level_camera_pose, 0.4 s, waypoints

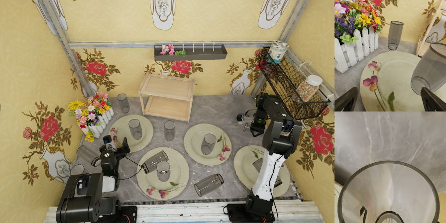R 506 827 535, 15 98 -9, 44 1 90, 65. L -278 783 447, -12 22 97, 98 -14 15, 91. Camera 887, -1 77 64, 100 1 0
R626707384515598491544501590065 L430696362488522597598486515091

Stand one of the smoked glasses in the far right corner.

R619697407507597521567480571024
